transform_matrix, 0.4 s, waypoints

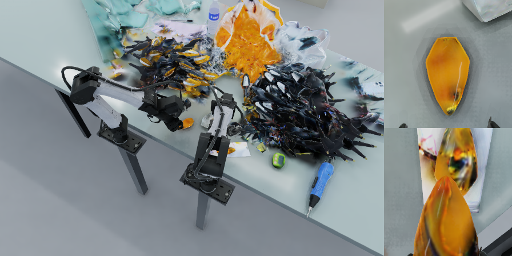R 167 -172 94, -3 7 -100, -83 -56 -2, 48. L 180 29 63, 42 -23 -88, -48 -88 0, 60. Camera -410 -376 1157, 46 26 -85, 50 -87 1
right matrix: 0.561 -0.827 -0.032 0.167 -0.824 -0.561 0.074 -0.172 -0.079 -0.015 -0.997 0.094; gripper: 0.048
left matrix: 0.767 -0.483 0.423 0.180 -0.426 -0.875 -0.229 0.029 0.481 -0.004 -0.877 0.063; gripper: 0.060

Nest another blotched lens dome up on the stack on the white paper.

right matrix: 0.553 -0.831 -0.055 0.163 -0.829 -0.556 0.061 -0.176 -0.081 0.012 -0.997 0.088; gripper: 0.042
left matrix: 0.767 -0.482 0.423 0.181 -0.425 -0.876 -0.228 0.029 0.481 -0.005 -0.877 0.063
